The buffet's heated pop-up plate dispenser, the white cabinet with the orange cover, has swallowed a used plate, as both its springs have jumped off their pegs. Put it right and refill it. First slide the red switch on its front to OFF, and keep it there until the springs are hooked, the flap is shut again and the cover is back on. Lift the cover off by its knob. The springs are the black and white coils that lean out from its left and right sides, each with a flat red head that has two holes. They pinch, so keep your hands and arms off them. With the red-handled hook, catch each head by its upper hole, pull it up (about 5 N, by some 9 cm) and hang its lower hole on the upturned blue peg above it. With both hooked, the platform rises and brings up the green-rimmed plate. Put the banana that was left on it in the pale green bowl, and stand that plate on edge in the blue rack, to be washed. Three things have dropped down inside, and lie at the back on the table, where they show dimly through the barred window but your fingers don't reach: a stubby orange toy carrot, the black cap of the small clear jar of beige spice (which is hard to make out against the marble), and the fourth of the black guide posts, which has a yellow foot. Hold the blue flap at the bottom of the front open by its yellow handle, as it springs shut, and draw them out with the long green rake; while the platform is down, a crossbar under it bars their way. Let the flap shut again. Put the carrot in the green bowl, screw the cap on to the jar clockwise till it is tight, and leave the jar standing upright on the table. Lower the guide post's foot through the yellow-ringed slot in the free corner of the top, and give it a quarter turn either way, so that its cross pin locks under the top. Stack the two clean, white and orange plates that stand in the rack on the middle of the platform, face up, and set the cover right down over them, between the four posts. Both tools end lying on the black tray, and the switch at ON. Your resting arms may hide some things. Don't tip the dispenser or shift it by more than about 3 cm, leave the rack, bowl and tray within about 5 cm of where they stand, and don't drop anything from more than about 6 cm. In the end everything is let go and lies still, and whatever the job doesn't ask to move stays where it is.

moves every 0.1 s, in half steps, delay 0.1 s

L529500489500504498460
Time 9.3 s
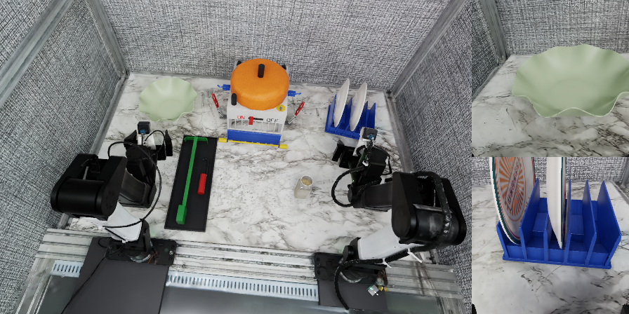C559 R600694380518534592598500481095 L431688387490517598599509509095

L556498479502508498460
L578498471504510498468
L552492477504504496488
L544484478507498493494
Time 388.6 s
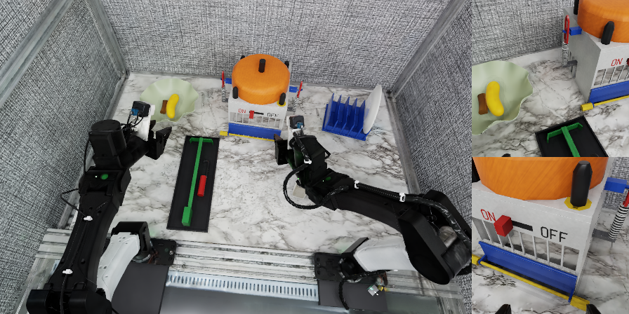C559 R541673374477533592597502523050 L449657369540534585591501457049

R603450481510516495500
R606460476505514493500
R624458471505514493500
R602458479509516493500
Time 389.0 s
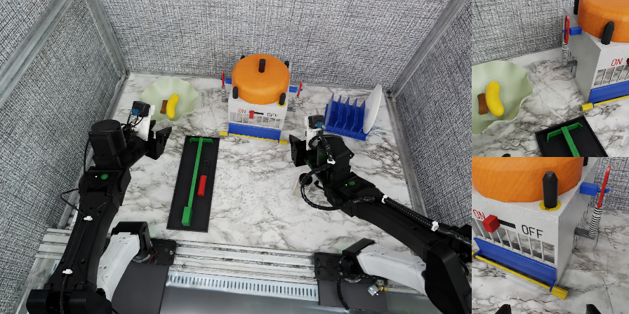C559 R552668370475533591597503525050 L449657369540534585591501457049

R594464475507512491500
R598472471503510492500
R612466468503512492500
R596462473507514491500
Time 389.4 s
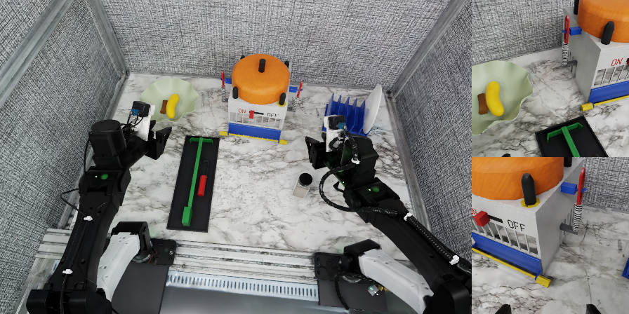C559 R563665366473534590596504527050 L449657369540534585591501457049

R576464477507510491500
R569464482509510491500
R573454485513512491500
R567448488515514491500
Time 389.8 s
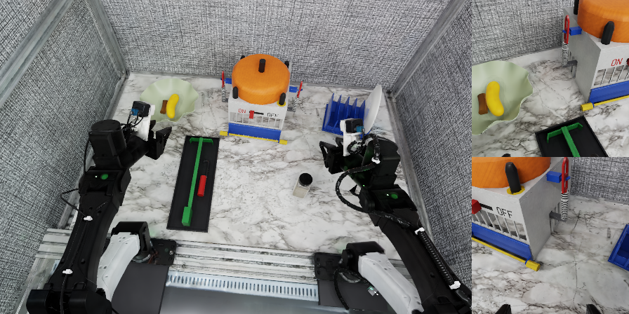C559 R569665362470538587595506530050 L449657369540534585591501457049

R559450491515514489500
R556454493515514489500
R556456495515516489500
R558456497517518488500
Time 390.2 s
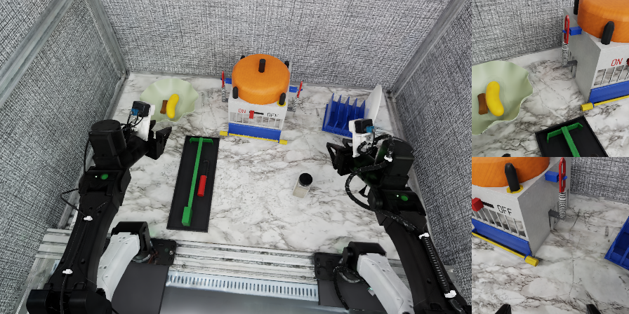C559 R572663360467539586594508533050 L449657369540534585591501457049

R558454497517518488500
R558454497519520486500
R552456499519520486500
R546458502519520486500
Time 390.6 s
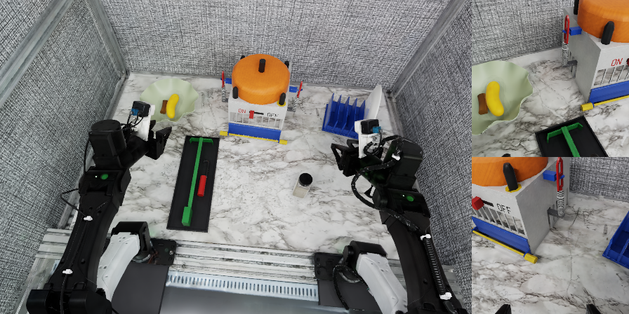C559 R574662359465539585594509534050 L449657369540534585591501457049

R547460504517522486500
R547460506517522486500
R549460506517524486500
R549462506519524486500
